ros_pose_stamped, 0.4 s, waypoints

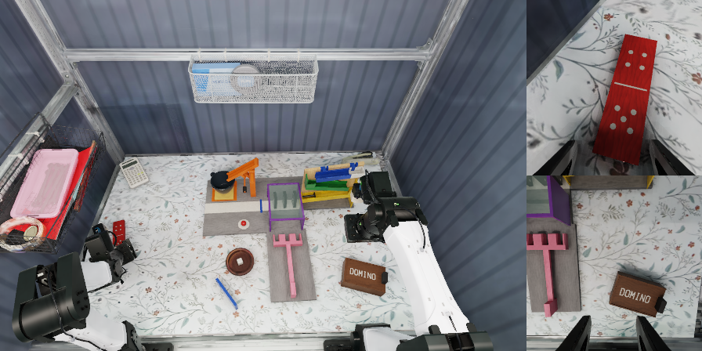R 255 -298 217, 31 1 -95, 1 -100 0, 39. L 308 446 14, 59 34 -73, 50 -86 0, 64. Camera -113 -45 925, 63 0 -78, -2 -100 -1
right_pose: {position: {x: 0.2546, y: -0.2979, z: 0.2174}, orientation: {x: -0.987, y: -0.004, z: -0.158, w: 0.003}}
right_gripper: {position: 0.0391}
left_pose: {position: {x: 0.3077, y: 0.4465, z: 0.0139}, orientation: {x: -0.898, y: -0.242, z: -0.355, w: 0.096}}
left_gripper: {position: 0.0638}

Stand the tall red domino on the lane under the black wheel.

right_pose: {position: {x: 0.2545, y: -0.2979, z: 0.2173}, orientation: {x: -0.987, y: -0.004, z: -0.158, w: 0.003}}
right_gripper: {position: 0.0401}
left_pose: {position: {x: 0.3138, y: 0.4480, z: 0.0129}, orientation: {x: -0.897, y: -0.243, z: -0.356, w: 0.100}}
left_gripper: {position: 0.0629}
